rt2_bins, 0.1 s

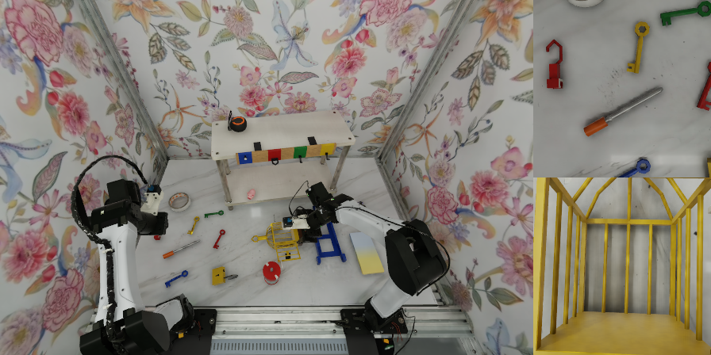R 286 -80 77, 5 49 -87, 98 13 13, 80. L 237 374 223, 41 -1 -91, -1 -100 1, 28. Camera -110 31 878, 64 1 -77, 0 -100 -1

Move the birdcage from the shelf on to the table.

0 128 128 128 129 129 129 146 128 128 128 128 128 128 175
